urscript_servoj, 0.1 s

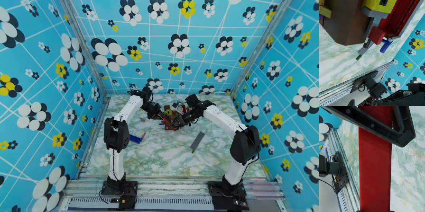R joints 28 105 91 -57 -51 -6, 303 -2 202, -15 80 -58, 59 -40 -70, 27. L joints -18 117 109 -73 47 -41, 364 57 193, -13 -73 -67, 37 -67 65, 21. Camera -118 69 883, 64 1 -77, 1 -100 -1
servoj([0.4818, 1.8402, 1.5912, -0.9872, -0.8894, -0.1103]) # right
rq_move(180) # right
servoj([-0.3205, 2.0357, 1.9087, -1.2798, 0.8230, -0.7097]) # left
rq_move(196) # left

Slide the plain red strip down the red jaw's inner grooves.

servoj([0.4819, 1.8402, 1.5904, -0.9881, -0.8894, -0.1103]) # right
rq_move(193) # right
servoj([-0.3238, 2.0034, 1.9215, -1.2855, 0.8214, -0.7134]) # left
rq_move(255) # left
